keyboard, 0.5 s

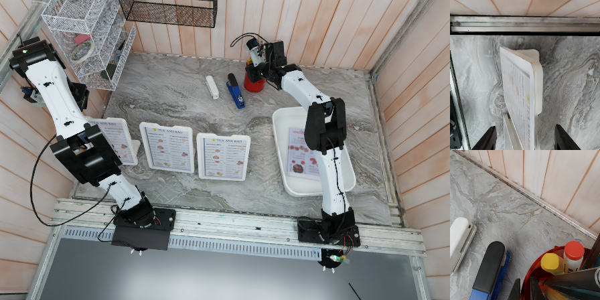R 109 801 777, -46 59 66, 82 2 57, 10. L -418 668 459, -11 99 8, 9 -7 99, 49. Camera 921, 2 89 46, 100 -2 0

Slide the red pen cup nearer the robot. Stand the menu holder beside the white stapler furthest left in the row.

R> f1 w1 x10 L> a1
